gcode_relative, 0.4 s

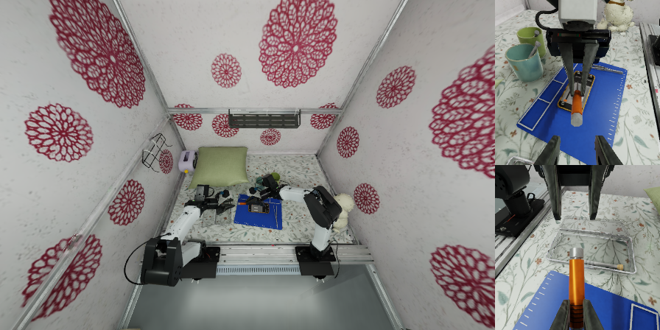R 251 55 115, -24 89 -40, 97 25 -2, 13. L 228 142 152, 23 -87 -43, -97 -26 1, 34. Camera -127 64 887, 66 -1 -75, -1 -100 1

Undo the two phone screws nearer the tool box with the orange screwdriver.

T1 G91 G1 X0.0 Y0.0 Z0.0 A0.0 B0.0 C0.0 S0.0
T2 G91 G1 X4.4 Y-15.1 Z-12.5 A-0.4 B-0.3 C-0.2 S33.4
